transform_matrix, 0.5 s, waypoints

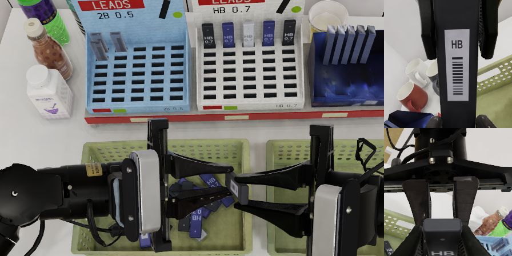R 175 8 380, 15 95 -26, 85 2 53, 19. L 202 41 334, 26 -91 -32, -84 -5 -54, 19. Camera -3 -3 879, 44 14 -89, 10 -99 -10
right matrix: -0.512 0.846 0.147 0.175 0.300 0.015 0.954 0.008 0.805 0.533 -0.261 0.380; gripper: 0.019
left matrix: -0.476 -0.839 0.264 0.202 -0.411 -0.053 -0.910 0.041 0.778 -0.542 -0.319 0.334; gripper: 0.019

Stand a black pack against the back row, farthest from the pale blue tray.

right matrix: -0.505 0.850 0.147 0.175 0.297 0.012 0.955 0.007 0.810 0.526 -0.259 0.380; gripper: 0.012
left matrix: -0.473 -0.841 0.262 0.202 -0.411 -0.053 -0.910 0.040 0.780 -0.538 -0.321 0.334; gripper: 0.030
